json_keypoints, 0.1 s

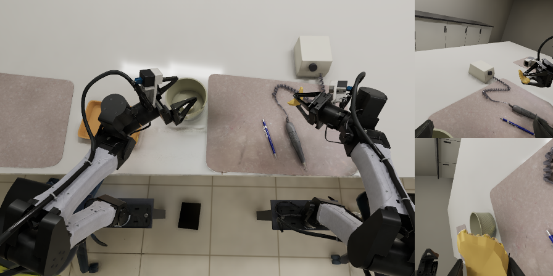R 336 -251 189, 64 64 -43, -23 -37 -90, 38. L 323 90 273, 57 -82 -3, -79 -56 25, 92. Camera -2 16 871, 30 1 -95, 1 -100 -1
{"right": {"points": [258.9, -327.1, 239.7, 342.8, -240.0, 214.8, 329.5, -261.5, 162.5]}, "left": {"points": [254.7, 188.3, 275.8, 279.1, 58.6, 286.4, 367.5, 121.2, 258.7]}}

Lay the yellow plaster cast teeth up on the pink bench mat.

{"right": {"points": [256.7, -301.8, 246.1, 331.8, -205.9, 229.8, 320.2, -220.4, 179.4]}, "left": {"points": [248.9, 175.5, 264.2, 259.9, 44.6, 280.5, 354.4, 96.6, 251.3]}}
